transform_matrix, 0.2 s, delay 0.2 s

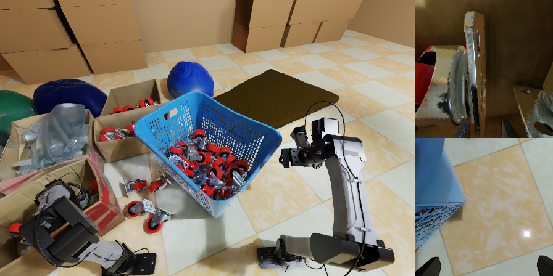R 279 -350 297, 46 2 -89, 1 -100 -2, 92. L 138 536 63, -19 15 -97, 14 -97 -18, 32. Camera -90 13 833, 68 -4 -73, -4 -100 1
right matrix: 0.886 0.009 0.464 0.279 0.000 -1.000 0.021 -0.350 0.464 -0.019 -0.886 0.297; gripper: 0.092
left matrix: 0.971 0.142 -0.194 0.138 0.173 -0.973 0.153 0.536 -0.167 -0.182 -0.969 0.063; gripper: 0.032

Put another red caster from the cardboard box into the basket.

right matrix: 0.885 0.011 0.465 0.279 0.001 -1.000 0.021 -0.351 0.465 -0.018 -0.885 0.298
left matrix: 0.970 0.147 -0.191 0.137 0.178 -0.971 0.157 0.538 -0.163 -0.186 -0.969 0.063; gripper: 0.031
